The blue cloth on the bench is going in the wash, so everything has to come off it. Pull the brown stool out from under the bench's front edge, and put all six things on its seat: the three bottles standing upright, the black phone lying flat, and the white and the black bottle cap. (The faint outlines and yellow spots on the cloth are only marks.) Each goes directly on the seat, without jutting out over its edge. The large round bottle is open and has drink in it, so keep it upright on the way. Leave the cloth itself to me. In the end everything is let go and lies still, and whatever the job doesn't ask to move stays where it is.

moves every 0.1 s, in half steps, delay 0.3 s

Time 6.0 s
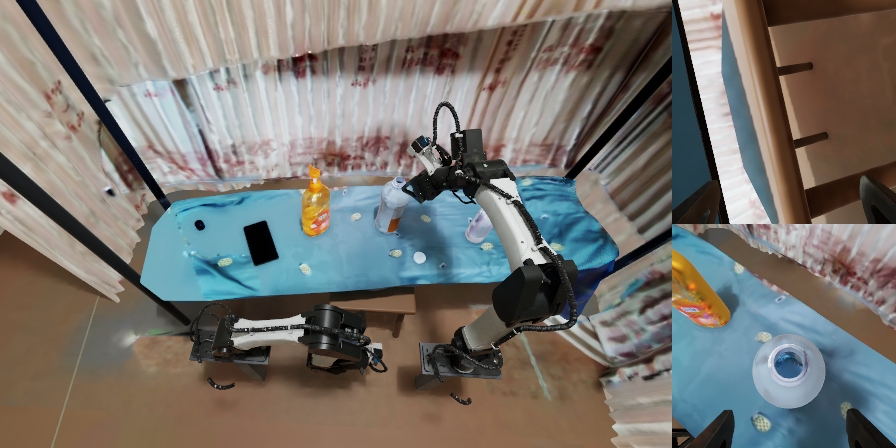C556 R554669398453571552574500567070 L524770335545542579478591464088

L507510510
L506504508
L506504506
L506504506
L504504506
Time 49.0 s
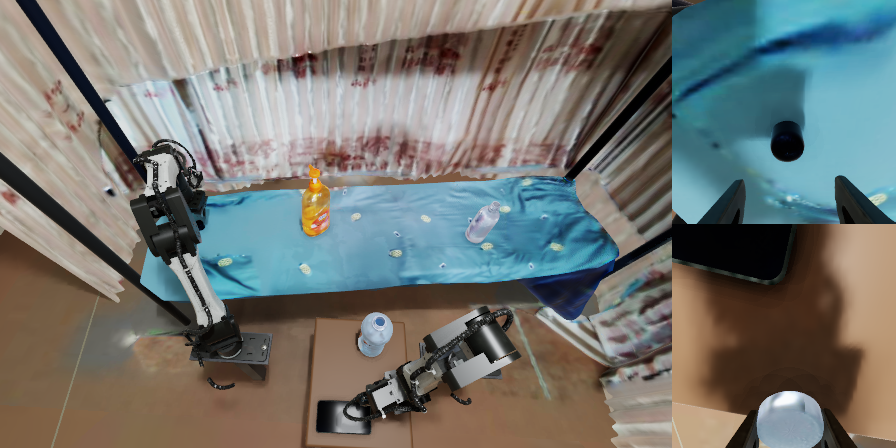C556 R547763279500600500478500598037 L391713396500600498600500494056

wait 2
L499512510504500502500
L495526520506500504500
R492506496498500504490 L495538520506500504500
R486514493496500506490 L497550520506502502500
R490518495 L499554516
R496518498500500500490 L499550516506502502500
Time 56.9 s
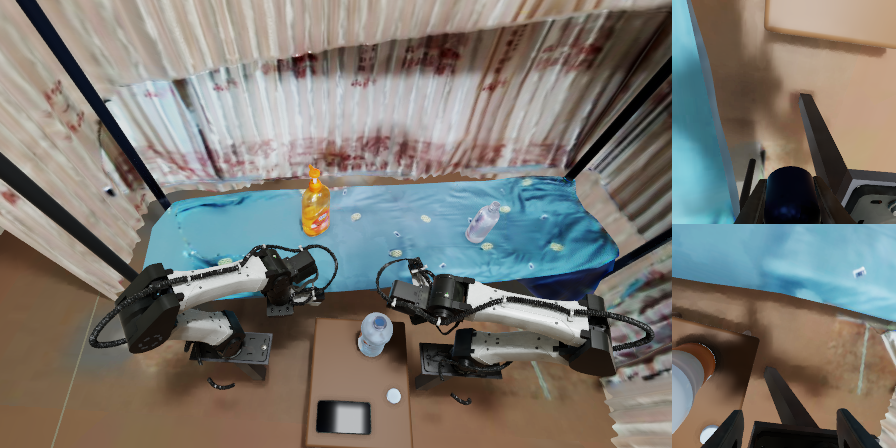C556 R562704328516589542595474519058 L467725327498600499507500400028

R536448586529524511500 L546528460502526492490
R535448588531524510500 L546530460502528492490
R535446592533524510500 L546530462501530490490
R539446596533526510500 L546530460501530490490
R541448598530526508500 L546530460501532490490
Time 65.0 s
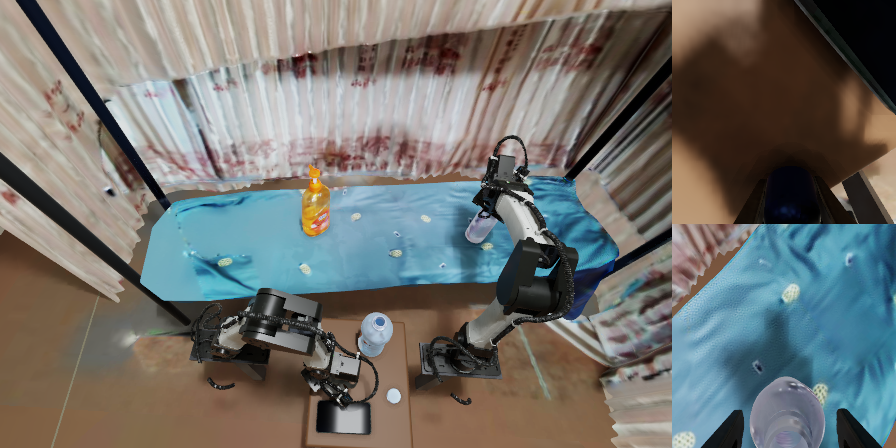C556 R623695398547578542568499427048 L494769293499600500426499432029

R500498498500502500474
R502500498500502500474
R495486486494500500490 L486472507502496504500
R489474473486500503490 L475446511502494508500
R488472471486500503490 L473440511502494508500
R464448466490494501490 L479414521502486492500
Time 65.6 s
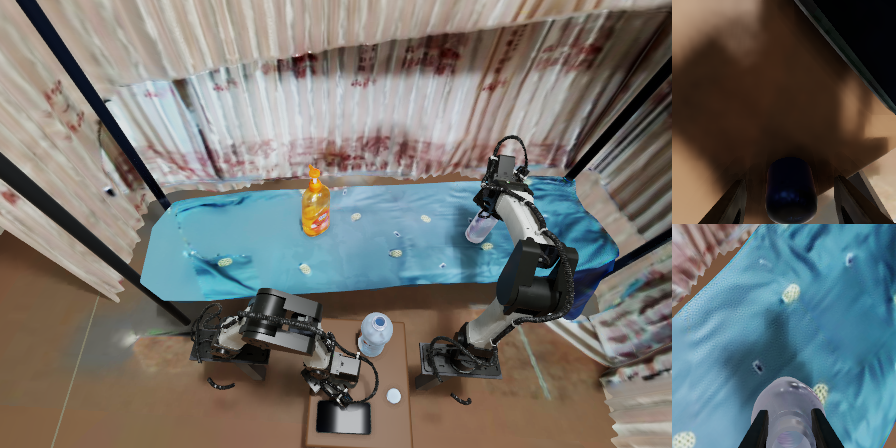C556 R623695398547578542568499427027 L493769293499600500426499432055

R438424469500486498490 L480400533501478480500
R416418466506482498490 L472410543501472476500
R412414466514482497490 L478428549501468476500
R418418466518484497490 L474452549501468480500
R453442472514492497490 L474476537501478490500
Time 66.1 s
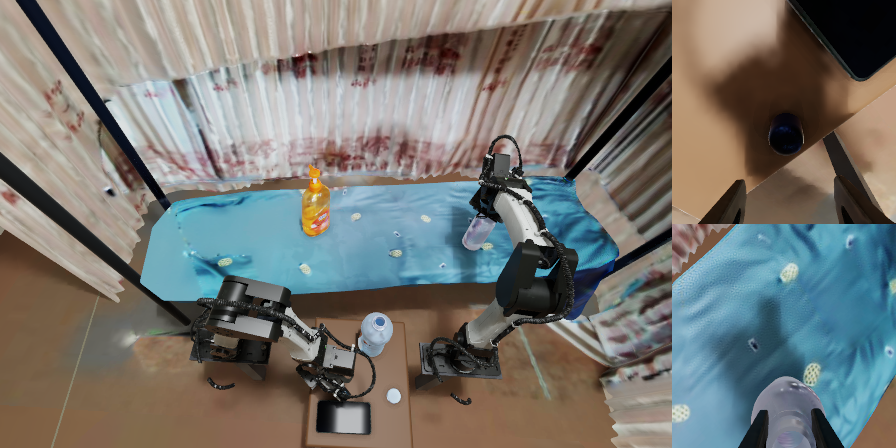C556 R614693393543582537573493432027 L492752295509600498432505427055

R454466464508494498490 L478476537501480488514
R450480459504494496490 L480472541501480486514
R435480451506492496490 L476466547501476482507
R450472463508494498490 L484472537501482486500
R458468460510498497490 L488472541501482484500
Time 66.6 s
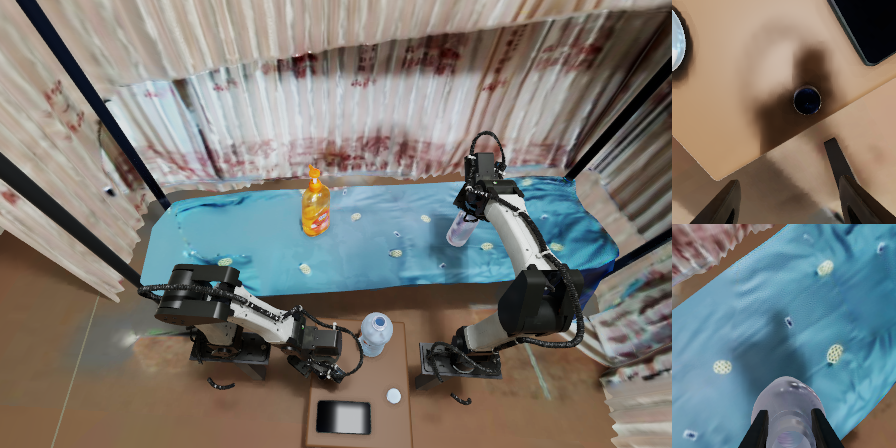C556 R601685390537580547581497441027 L489745301519598499442510419065

R458470456510498495490 L488470549501480484500
R445476447508496494490 L487460561501476478500
R458476456508498496490 L494468542501484482500
R464476458508500496490 L494468540499488482500
R464476454510502495490 L494468542497488482500
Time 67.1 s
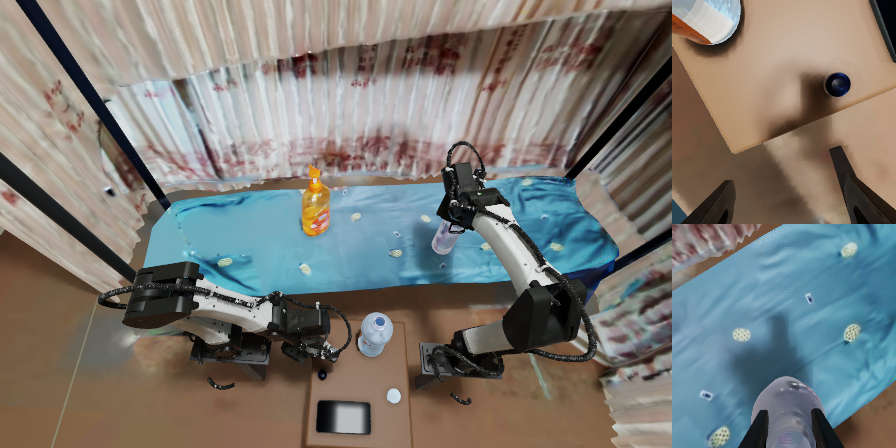C556 R587685383532580550586497450027 L487739310530595503457516411069

R451478446510498493490 L493458556497482478500
R466476456508500496490 L498466538497490482500
R470476457508502496490 L502464538497492482500
R470476455510502495490 L506458544497492478500
R453476448510498495490 L511442562499486472500
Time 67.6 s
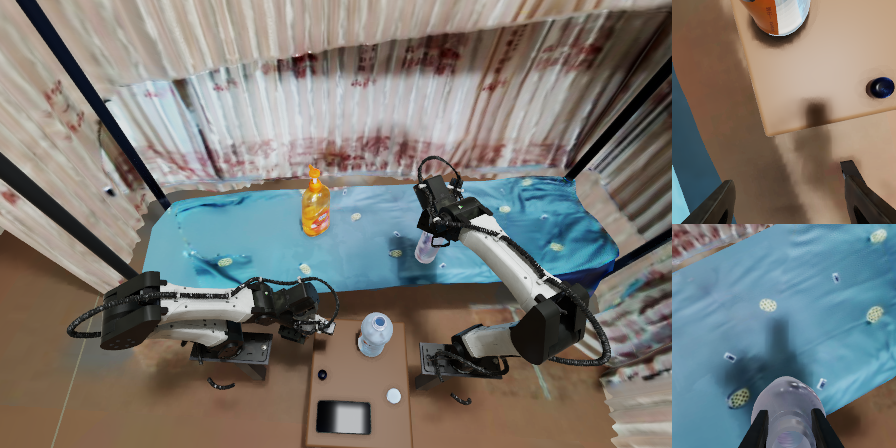C556 R570686375526580554592497460027 L485731322541590510476522405069

R468476458510500497490 L518444547501492472500
R474476459510504497490 L525436551502494470500
R472474459510504495490 L525432557502492470500
R458474454510500495490 L524422573504486466500
R466474466510500495490 L525430559506492470500
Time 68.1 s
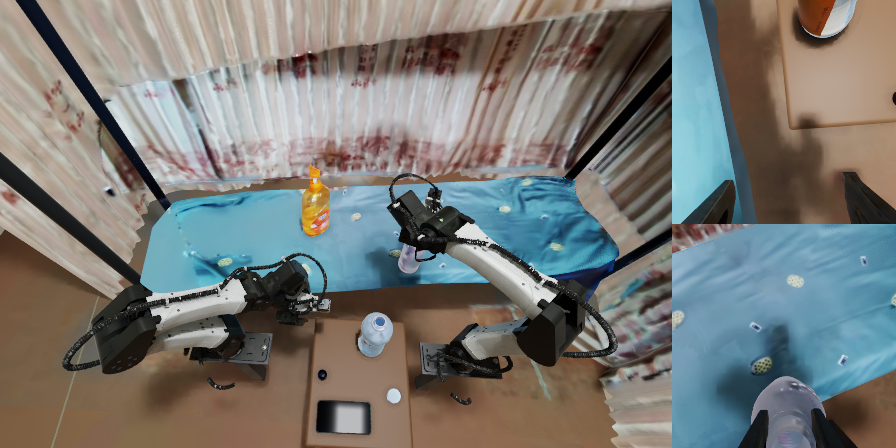C556 R559686368522580555594497466027 L483727331546588513488520403069

R466472470510502495490 L523432555505492472500
R461470472512502495490 L521430559504490470500
R448468465512498497490 L520420573506484466500
R461470472510500497490 L519430559506490470500
R465470474510500497490 L519428559508490470500
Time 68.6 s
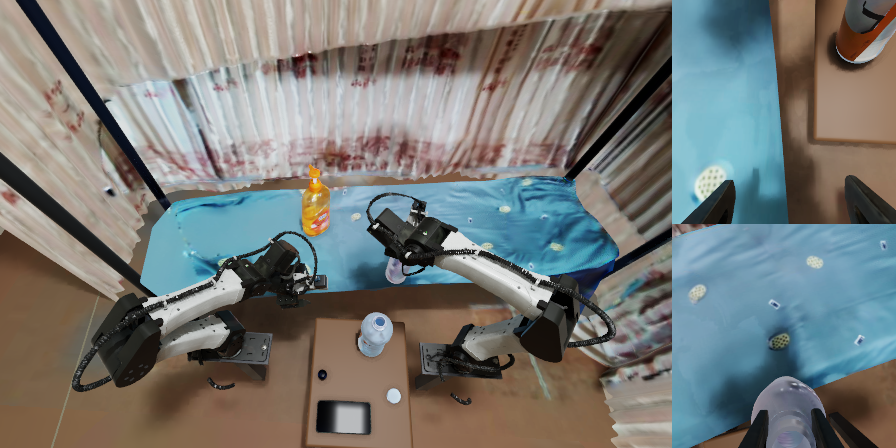C556 R547687358518580557596498472027 L484718343555581518505519402069

R463470472510500495490 L517420565508488468500
R450472465510496495490 L514410577510482463500
R460472470510498495490 L517418567510486467500
R465472472510498495490 L517420561510486467500
R464472470512498493490 L515418561510486467500
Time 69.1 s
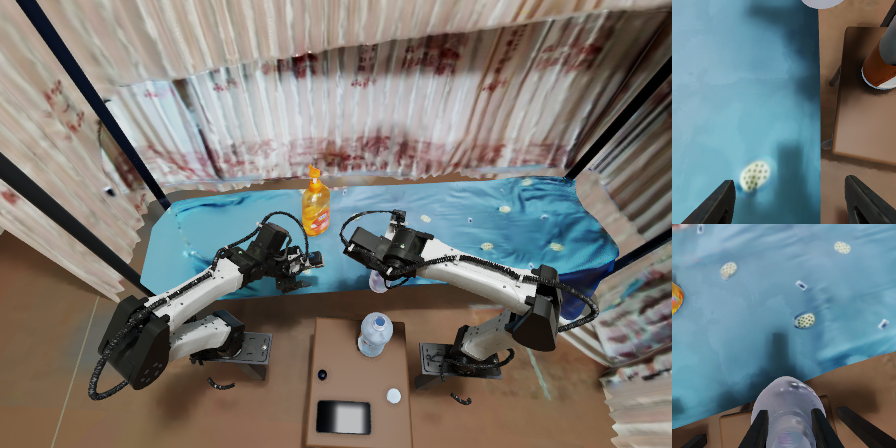C556 R535686351513580558598499479027 L483711352561576524517517403069

R452472462512494493490 L510410570510482463500
R464474470510496493490 L511416562512486467500
R466472470510496493490 L511424554513488471500
R466470466510494493490 L510432546513490475500
R456472458512490493490 L506432548515490477500
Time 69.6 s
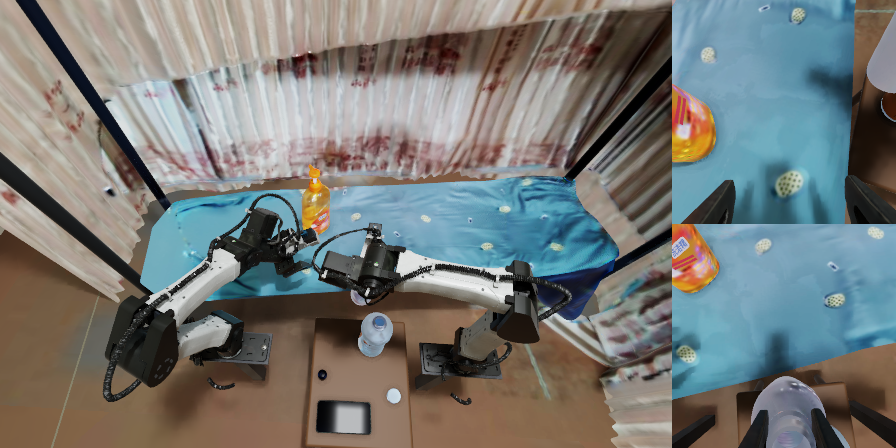C556 R520687341507580559599500488027 L482702362566568532533512406069

R468474466512490493490 L506436544515492481500
R472474465512490493490 L506436542515492481500
R472472461512490493490 L506438542515494481500
R463470452512486495490 L504438542515492481500
R472474459512488495490 L506440540517494481500
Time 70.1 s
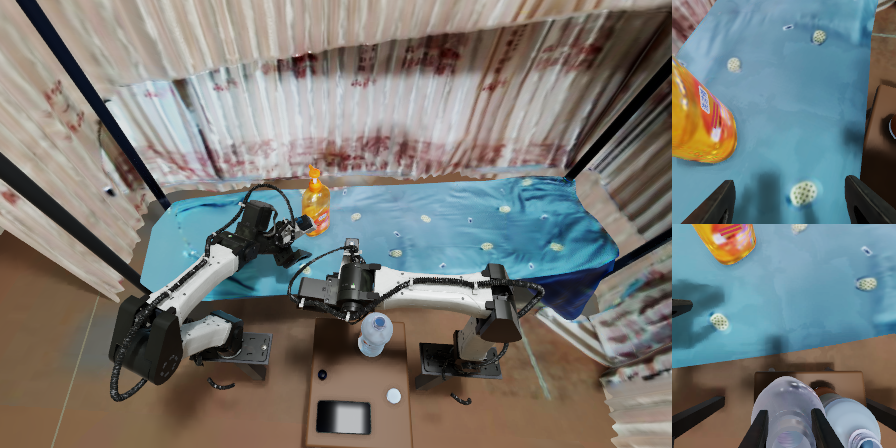C556 R509687332502580559600500496027 L482698366568564536539510409069

R486474455512484495490 L506436538517494481500
R493472448512482495490 L504434540517494481500
R493470436512476497490 L502432544517492479500
R495470448512480497490 L504436540517494481500
R518470455512482501490 L504436538517494481500
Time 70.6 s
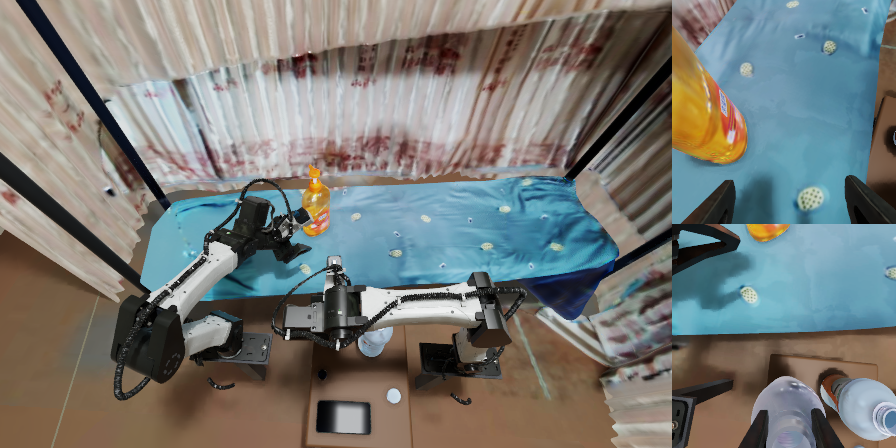C556 R500687320494580559600501509027 L481695370568562539545508411069

R538468456510480503490 L504434540517494481500
R555466447510476507490 L502428544517492481500
R563476445509474512490 L500428544517492481500
R560490451507478516490 L500428542517492481500
R556508459505482516490 L498430540517492481500
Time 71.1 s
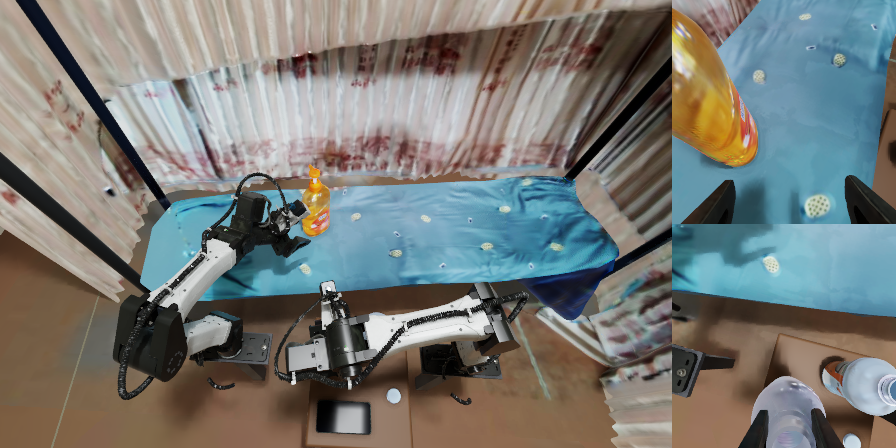C556 R501688307486580558597499524027 L480692373569559543549505413069

R535502478507490514490 L502438536517494483500
R525514487507492514490 L502438536517494483500
R522528493507494514490 L500436536519494483500
R530546492507494510490 L498430538519494483500
R522530495507494510490 L498432536519496485500
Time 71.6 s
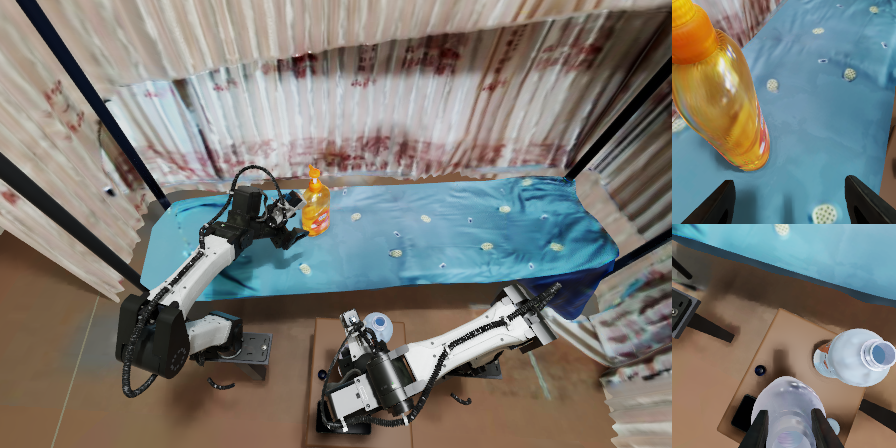C556 R512693294474580554591502541027 L478689377568556547555503417069

R510530497505496514490 L500430536519494483500
R504536498505498516490 L498432536519494483500
R508552498505498514490 L498430536519492483500
R504536500507500512490 L498432536519494485500
R496534502507500512490 L498430536519494483500
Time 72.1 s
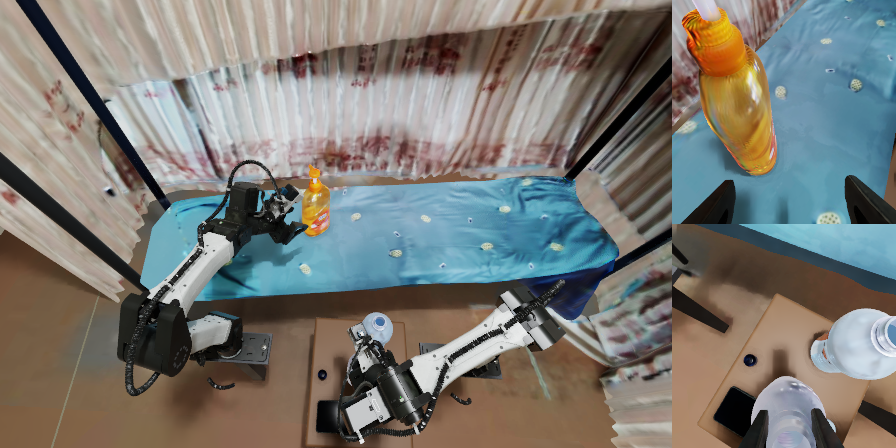C556 R517705292473580553589500545027 L477686380568554550559501419069

R490532503507500512490 L496430536519494483500
R494540504507500510490 L496432536519494483500
R496536506508502508490 L498430534519494485500
R494518506508502508490 L502436530519496487500
R496510508508502506490 L499436528519496487500
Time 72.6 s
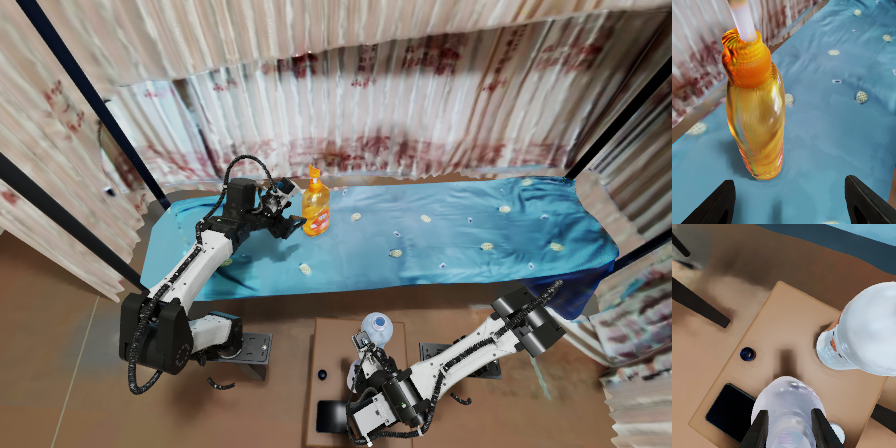C556 R519717291470580552588503547027 L476683383568551553563498422069

R501508512510502503490 L497438528519496487500
R507510514512502499490 L495438528519496489500
R509510516514500497490 L495438528521496489500
R511508515514500499490 L497438528521498489500
R511506515514500499490 L497440528521498489500
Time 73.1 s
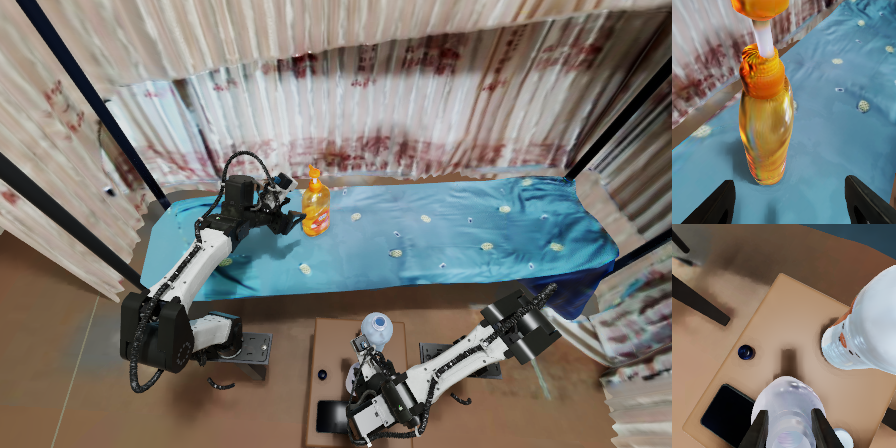C556 R519723290469580551588504547027 L475681385567549555565495424069

R511506517514500497490 L497438528521498489500
R507502516512502499490 L499438526521498489500
R505496516512502501490 L501440522522500491500
R505492516512502501490 L501442520522500491500
R505492516512502501490 L501444520520500491500
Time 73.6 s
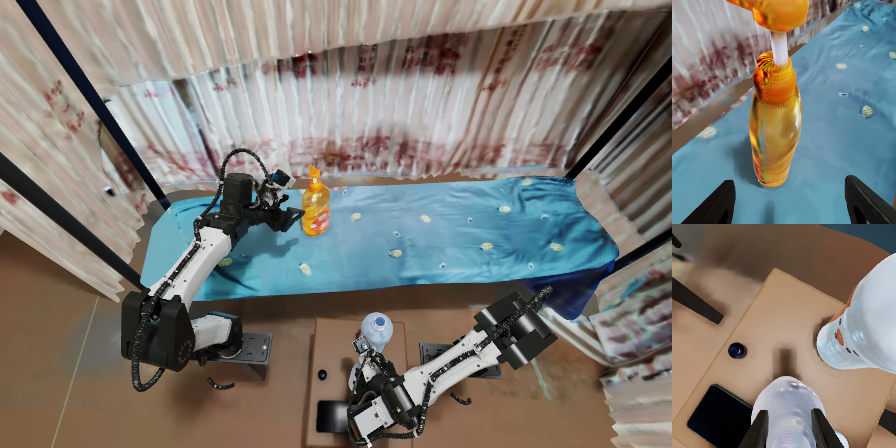C556 R520726291471580552588501547027 L475679386567548557567495426069

R505492516512502499490 L501446520520500491500
R505492516512502499490 L501446520520500491500
R507492516512502499490 L501452518520500493500
R507492514510500499490 L501466512516500495500
R507494510508500498490 L502478506510502497500
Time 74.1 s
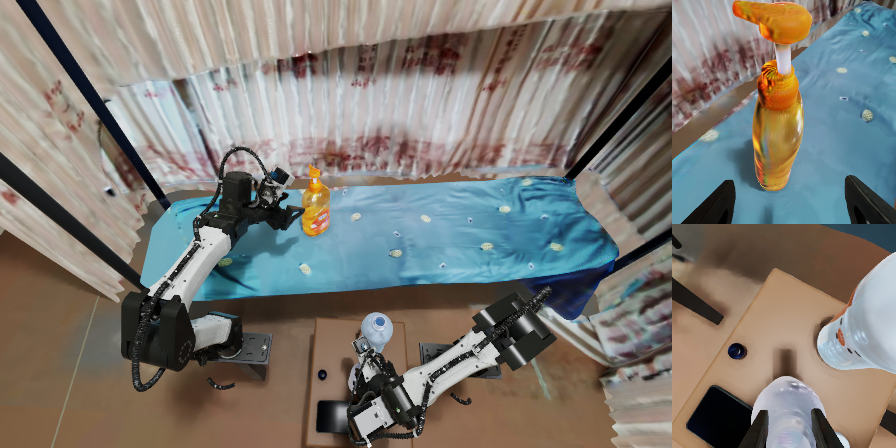C556 R520726291470580552588502547027 L474677387567546558567495426069

R508496508506500496490 L500488502
R508498506 L500492500
R506500502
hold
hold
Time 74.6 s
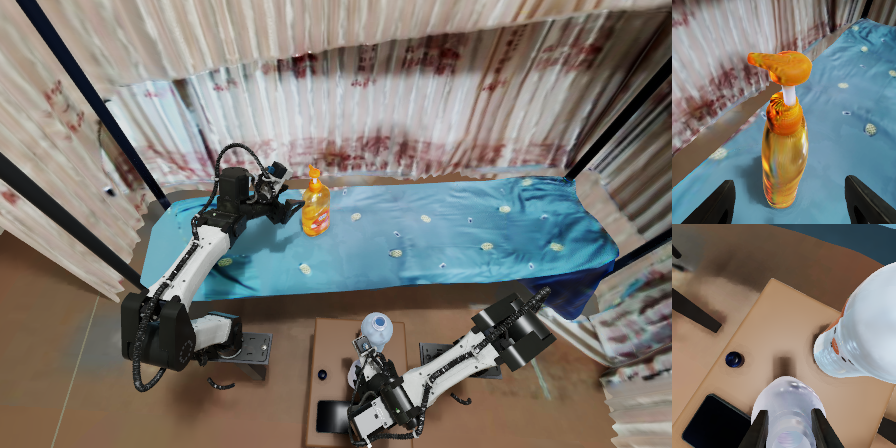C556 R521726292470577556588500547027 L475672389569540561567498425069

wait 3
L507502514502498500500
L514500529506496500500
L520506537506496500500
L524516543504494500500
L530520539
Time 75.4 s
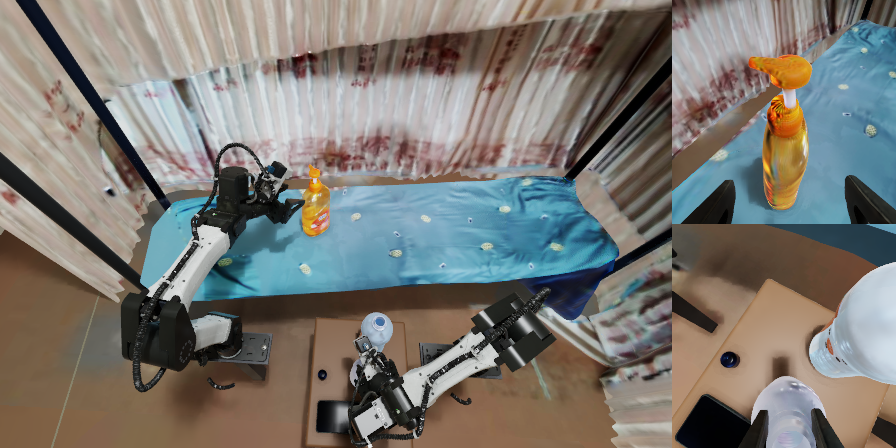C556 R521726293471577557588499547027 L475671390569538561567499425069

L532520536
R494506496498500504490 L530518539
R490514495496500504490 L530518539500494500500
R492518494 L530518537500494500500
R492518496496500504490 L528516533
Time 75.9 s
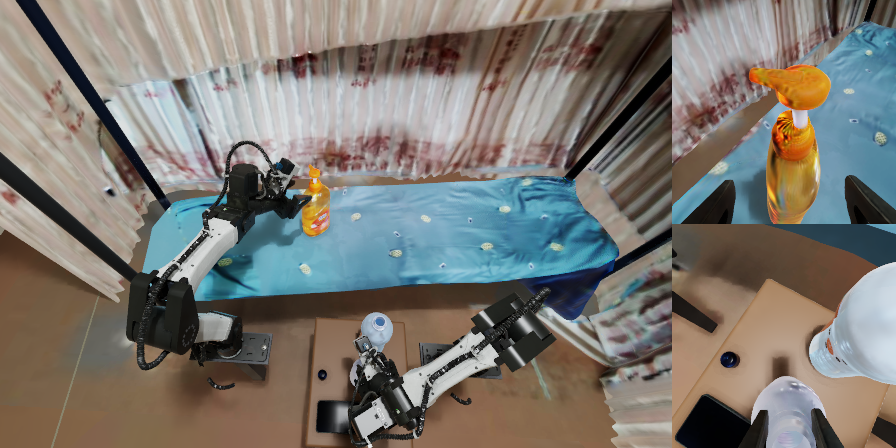C556 R521726293471577557588499547027 L479675395569538561566500425069

R494518496 L523516527
R496514498 L519516521
R498512498 L517516517498496502500
R498510498 L519518515
R498510498498500502490 L519522515494498502500
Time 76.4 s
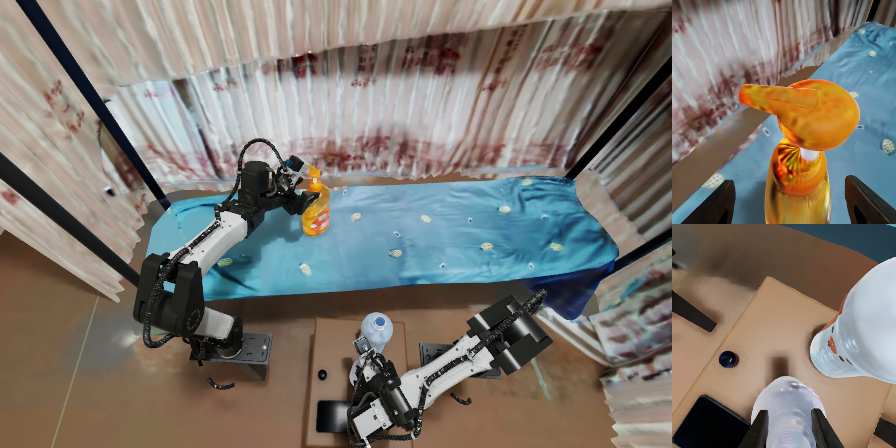C556 R521728293471577557588498547027 L484677400569538562567500425069

R498510498 L519524513494498502500
R498508498 L515522511494496502500
R496506498 L510518507
R496506498 L508514508
R496506498 L506514508
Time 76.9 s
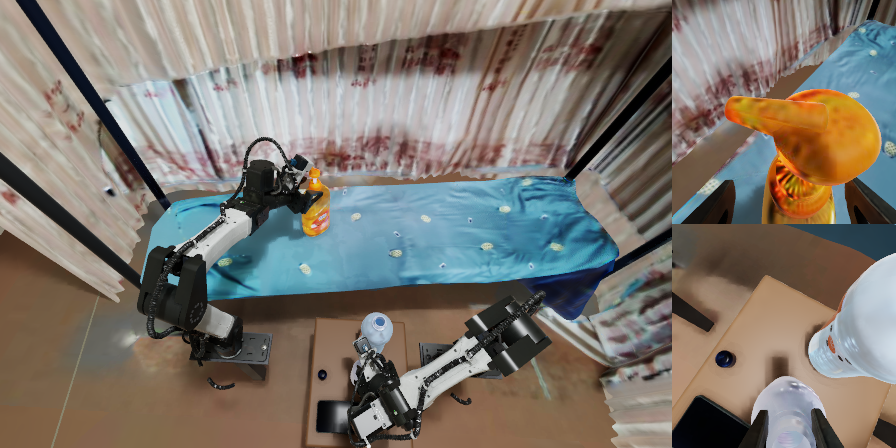C556 R521728293472577557588497547027 L487679402570539560566499425069

R496504498 L506514508
R498504498 L504514506
L502508504
hold
hold
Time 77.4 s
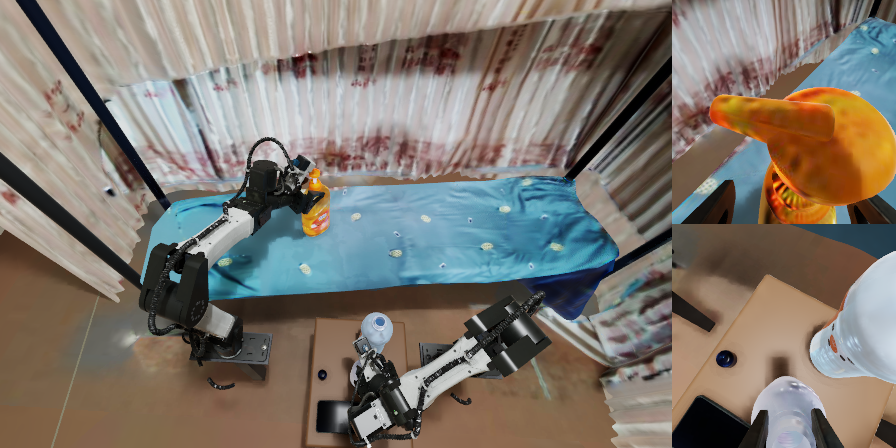C556 R521729293471577557588498547027 L488680402569540561567499425069

hold
hold
hold
R500500500500500500532 L500502498500502500460
R500500500500500500532 L500502498500502500460
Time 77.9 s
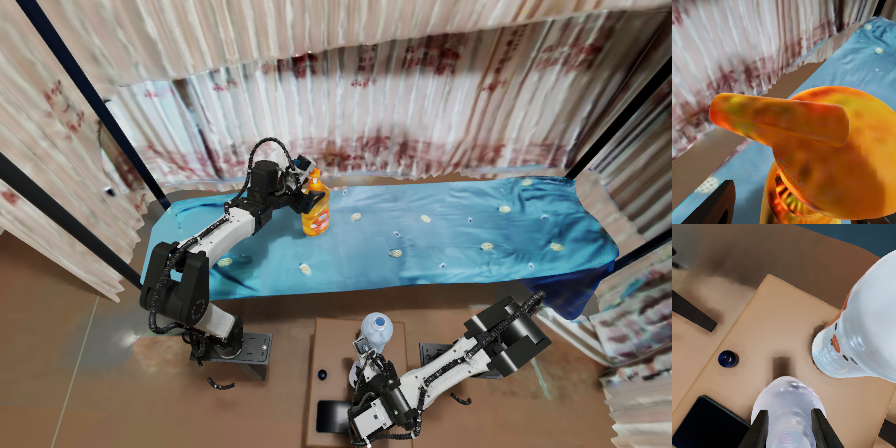C556 R521729293471577557588499547027 L488680403568540562568499426069

R500500500500500500526 L500502498500502500460
L500504498500502500462
L498504498500500500463
L498502498500500500463
R526482499501502488500 L499502490494502502490
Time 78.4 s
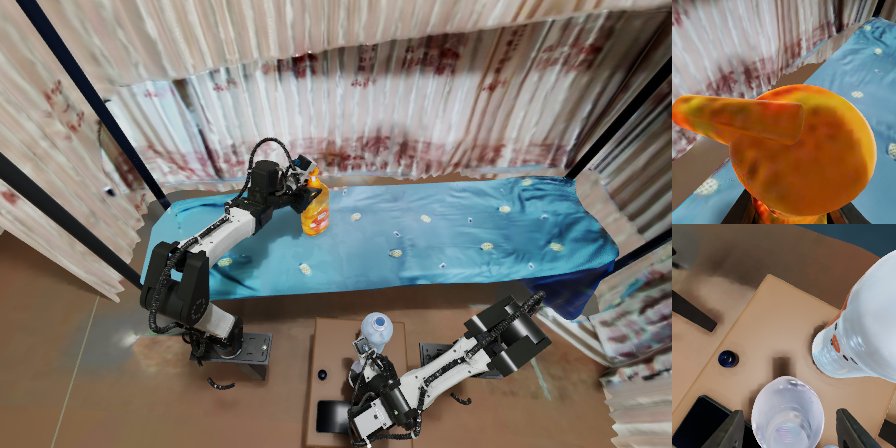C556 R521729293471577557588499547057 L488680403568540562567499426038

R550464495505504478500 L499500480486506505490
R570448494506506470500 L499498474480506507490
R562420493494508470500 L502452470486514505490
R556400499483512473500 L508408466496520500490
R543408510477512479500 L516386451502534496490
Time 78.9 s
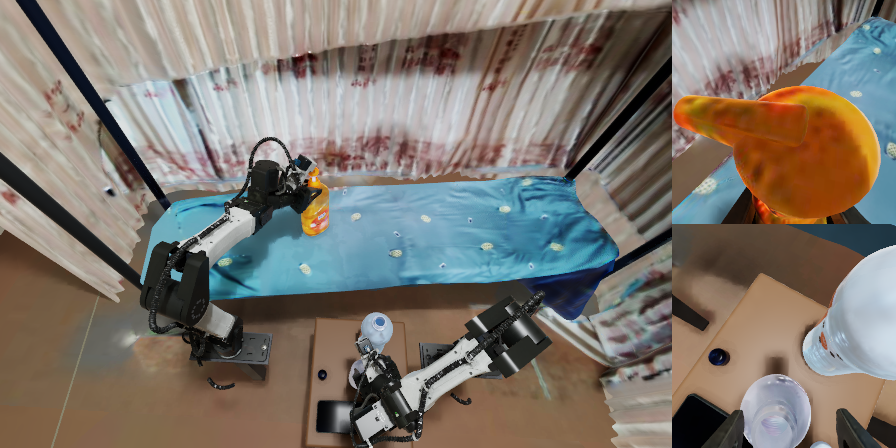C556 R524728292474577559588494547057 L488680402568541561567498426037

R535430518477510483500 L523370441513544489490
R531460518483506483500 L519378447517542487490
R529470517485502481500 L517402433519548487490
R525470515483500485500 L516418419517554487490
R525464519481502487500 L513430399515562485490
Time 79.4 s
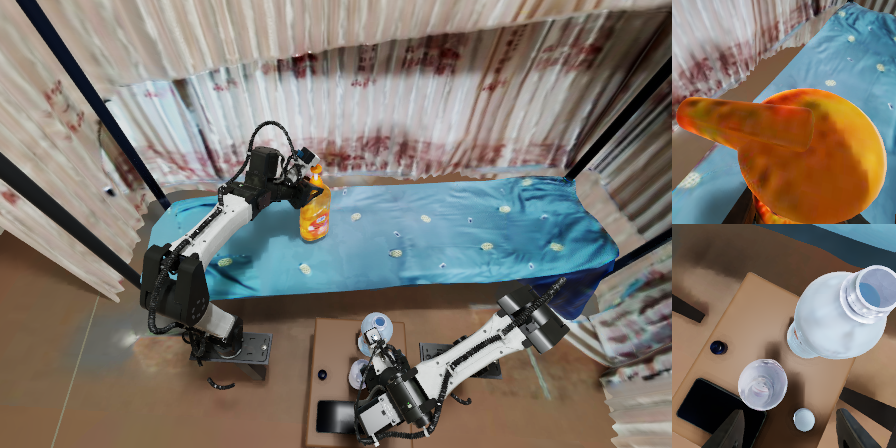C556 R528714293482583553591493542057 L490673397573549547558492419037

R527462521479500487500 L512430385515566485490
R523470513483498487500 L509426405517552483490
R523474511483498487500 L505426400515550483490
R522476509483498489500 L500428392513550481490
R521476511484498491500 L496430390511548481490
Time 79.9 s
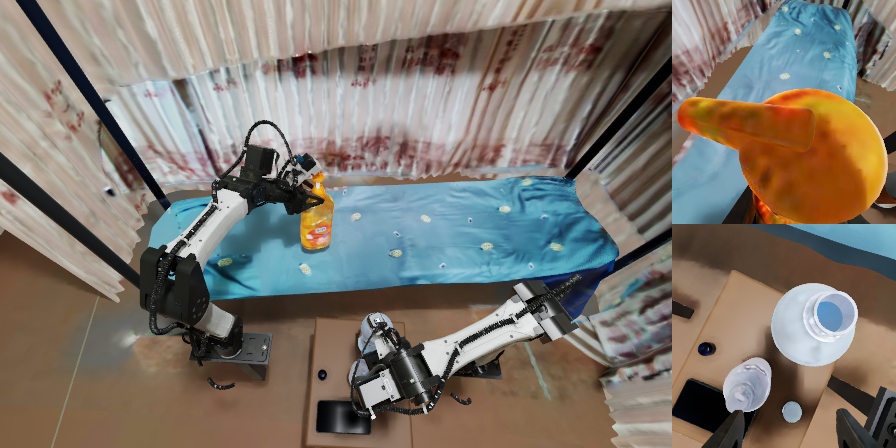C556 R532709299488587547592492538057 L492671384585548522531489405037

R521474511484498493500 L492430380509548480490
R520474509484498493500 L490432374505546480490
R522474509484498491500 L487434366503546480490
R518478503486496493500 L490436390501536480490
R518476505486498495500 L488434386501536478490
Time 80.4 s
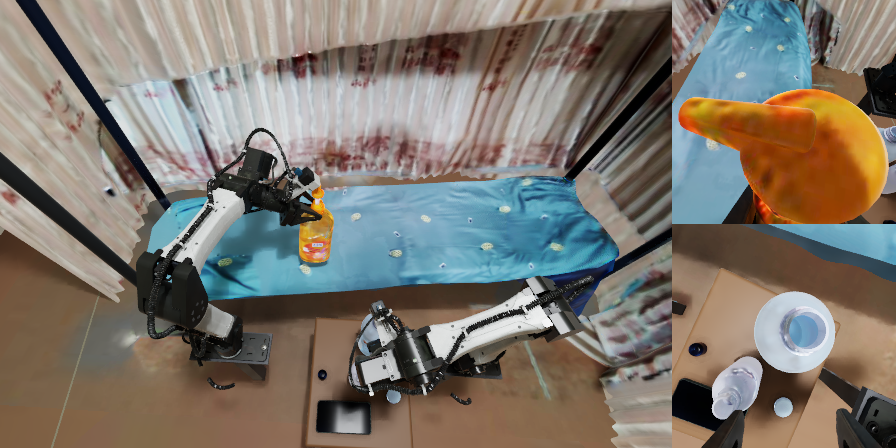C556 R534708303493590543593490537057 L491670370588547502508490401037

R520476509486498495500 L488434382503538476490
R521476511484500495500 L488432378503538476490
R525474515484500495500 L494440374507540476490
R527474515482498495500 L501450370511542475490
R529474517482498497500 L522470379513540473490
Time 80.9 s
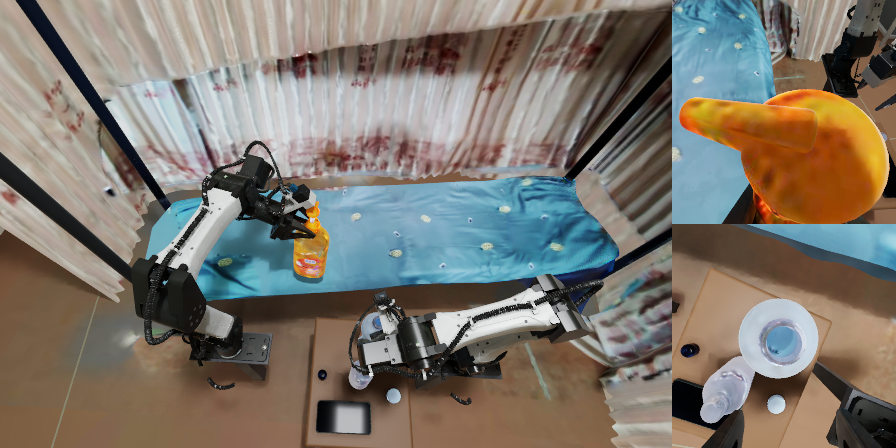C556 R536706306495592540593489535057 L489669358587548488490492401037

R529474517482498497500 L540492386511538473490
R522478507484496497500 L536496412503528474490
R520480505486498499500 L539498432501520474490
R518480507488500501500 L543500440499514474490
R519476511488504505500 L549508433497514476490
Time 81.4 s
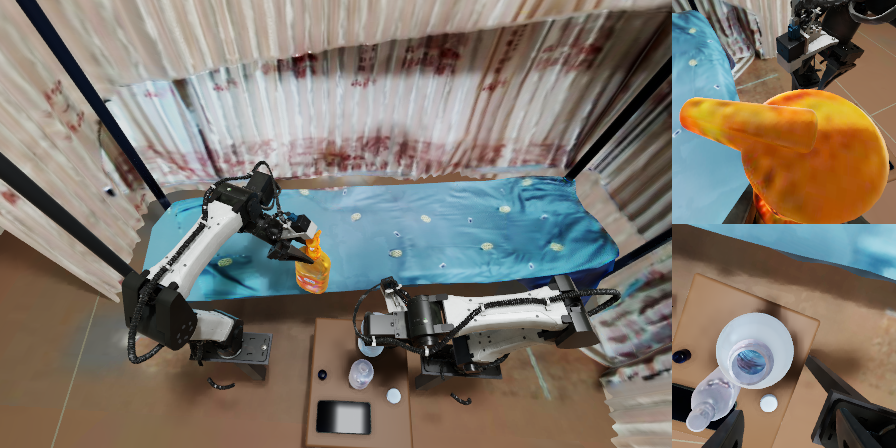C556 R541704312499594535594490531057 L491671340583548472467503406037

R514480505490502503500 L546514430491516478490
R508482496490498503500 L543520440489514483490
R503486488490496503500 L539526448491512484490
R501486488490496503500 L530510458493510484490
R501486488490496503500 L528512463497508484490
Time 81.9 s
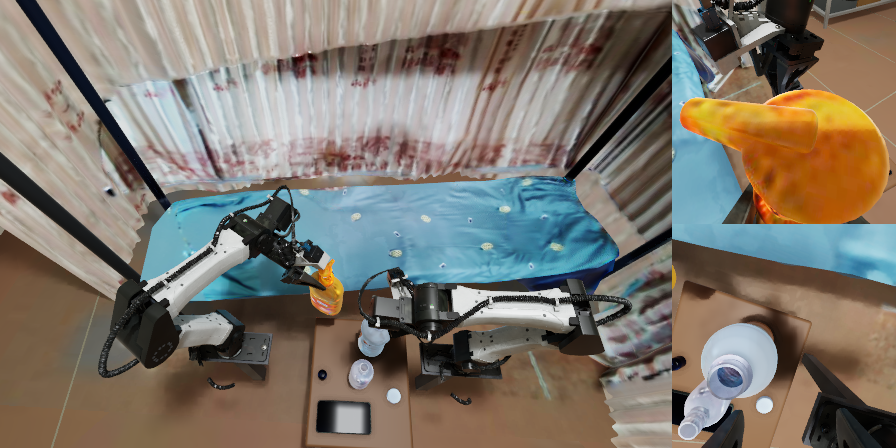C556 R544702316500594534596490528057 L499681328582545464458504409037

R501486490490496503500 L530518466499508482490
R501486490492498502500 L532532460499512482490
R500490494 L524514469499510484490
R500496496 L523512479499508484490
L521512487501506482490
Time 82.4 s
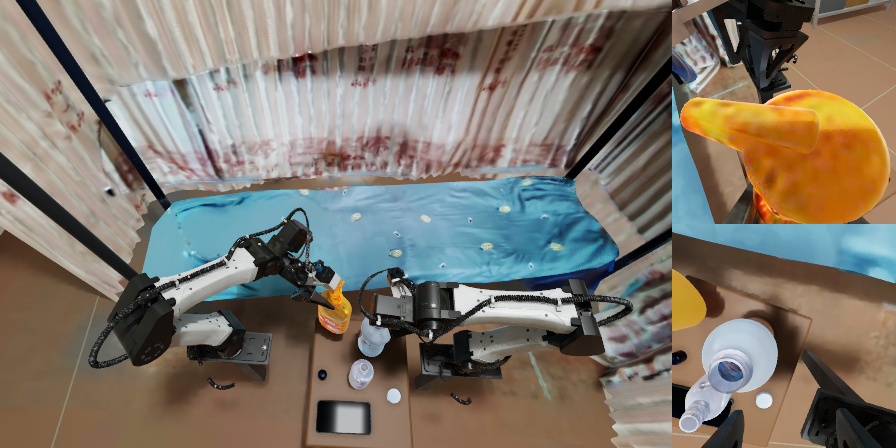C556 R544701316499595531595491529057 L504694321580544458454500411037

L519520485501508482490
L515516483499508486490
L511504485497508486490
L507494486497508486490
L503494486497508488490
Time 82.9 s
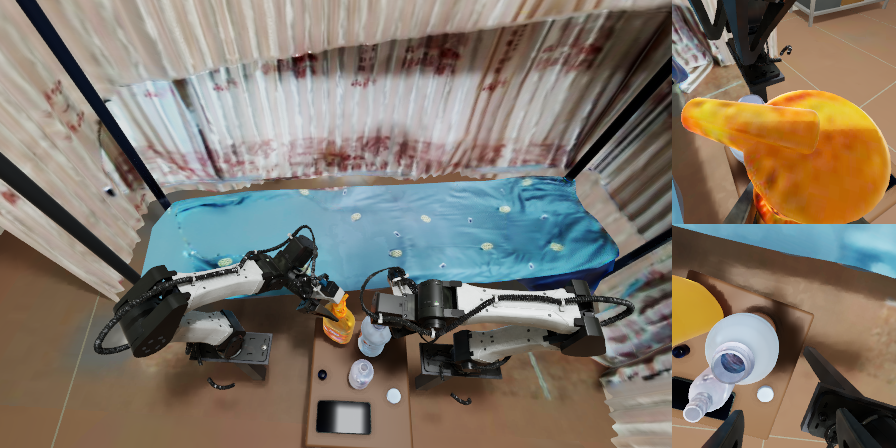C556 R544700315499596529595492530057 L507704317579543457452500412037

L501494482495508490490
L499496482494510492490
L499496480494510492490
L499496480494510492490
L499494480494510492490
